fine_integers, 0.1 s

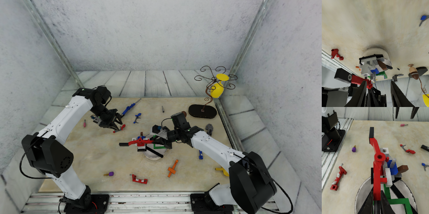R 250 -22 169, 1 86 -51, 100 0 1, 11. L 321 172 203, -5 -41 -91, 98 -21 4, 32. Camera -55 -55 792, 66 -1 -75, -1 -100 0
24962,-2214,16856,-15867,-16003,-9180,1088,32121,17201,20295,21964,17595,-4345,3244

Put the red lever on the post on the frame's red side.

25027,-2220,16099,-15881,-16067,-9167,780,32114,17175,20304,21957,17613,-4333,3330
